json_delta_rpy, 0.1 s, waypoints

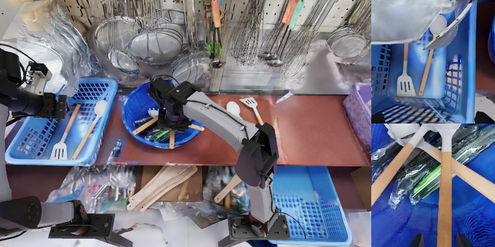R 310 4 162, 25 12 -96, 1 -99 -13, 36. L 276 359 306, 48 2 -87, 0 -100 -3, 92. Camera -119 -38 825, 56 -1 -83, 1 -100 2

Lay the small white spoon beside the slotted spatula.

{"right": {"position": {"x": 4.3, "y": -5.2, "z": 5.2}, "rotation": {"roll": -2.0, "pitch": -2.9, "yaw": -1.9}}, "left": {"position": {"x": -0.1, "y": -0.1, "z": 0.1}}}
